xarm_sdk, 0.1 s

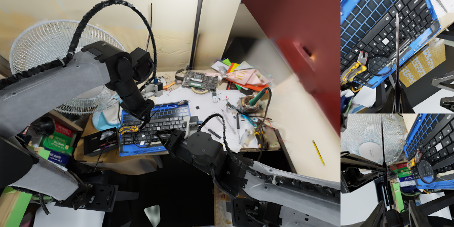R 193 47 141, 47 81 -35, -17 -31 -94, 36. L 252 106 147, -13 -22 -97, -50 -83 26, 8. Camera 27 -15 590, 50 8 -86, 9 -100 -4
right.set_servo_cartesian([193.3, 47.4, 141.4, -110.6, -0.2, -29.9])
right.set_gripper_position(325)
left.set_servo_cartesian([251.6, 106.0, 147.3, 165.2, -0.2, -31.2])
left.set_gripper_position(75)

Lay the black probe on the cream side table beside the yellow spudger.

right.set_servo_cartesian([209.0, 78.3, 148.4, -105.5, 0.2, -29.8])
right.set_gripper_position(332)
left.set_servo_cartesian([254.9, 102.4, 145.0, 165.1, 0.8, -30.5])
left.set_gripper_position(34)
